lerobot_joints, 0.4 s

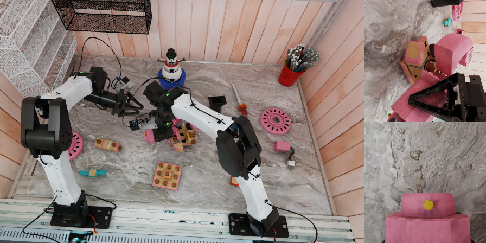R joints 47 127 108 -59 -14 -60, 304 74 77, -3 33 -94, 95 30 8, 60. L joints -1 116 86 -59 63 3, 376 145 127, -2 -89 -45, -6 -45 89, 43. Camera -91 -30 853, 50 1 -86, 4 -100 2
{"right_j1.pos": 46.5, "right_j2.pos": 126.7, "right_j3.pos": 108.5, "right_j4.pos": -58.6, "right_j5.pos": -14.1, "right_j6.pos": -60.1, "right_grip.pos": 66, "left_j1.pos": -1.0, "left_j2.pos": 116.3, "left_j3.pos": 85.7, "left_j4.pos": -59.3, "left_j5.pos": 63.4, "left_j6.pos": 2.9, "left_grip.pos": 47}

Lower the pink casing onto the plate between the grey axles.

{"right_j1.pos": 46.5, "right_j2.pos": 129.6, "right_j3.pos": 109.0, "right_j4.pos": -58.9, "right_j5.pos": -14.1, "right_j6.pos": -60.0, "right_grip.pos": 52, "left_j1.pos": -1.0, "left_j2.pos": 116.3, "left_j3.pos": 85.7, "left_j4.pos": -59.3, "left_j5.pos": 63.4, "left_j6.pos": 2.9, "left_grip.pos": 47}
